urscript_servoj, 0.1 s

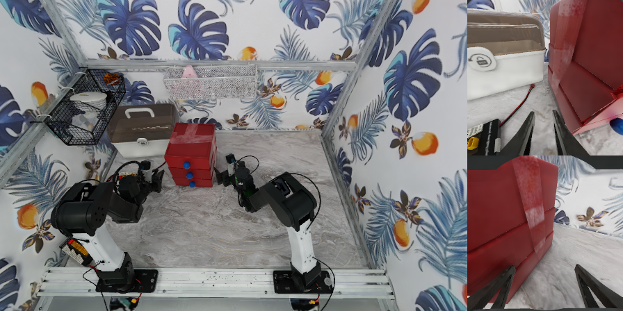R joints 34 118 49 58 4 1, 442 -24 100, 85 49 -21, 50 -87 0, 92. L joints 3 104 24 66 19 4, 412 266 94, 93 -29 -24, -29 -96 1, 30. Camera -120 -64 872, 63 0 -78, 0 -100 0
servoj([0.5860, 2.0533, 0.8473, 1.0059, 0.0627, 0.0159]) # right
rq_move(3) # right
servoj([0.0465, 1.8206, 0.4129, 1.1559, 0.3317, 0.0632]) # left
rq_move(174) # left

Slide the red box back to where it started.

servoj([0.5972, 2.0564, 0.8538, 1.0020, 0.0738, 0.0182]) # right
rq_move(0) # right
servoj([0.0673, 1.9145, 0.5725, 1.0907, 0.4698, 0.1100]) # left
rq_move(173) # left
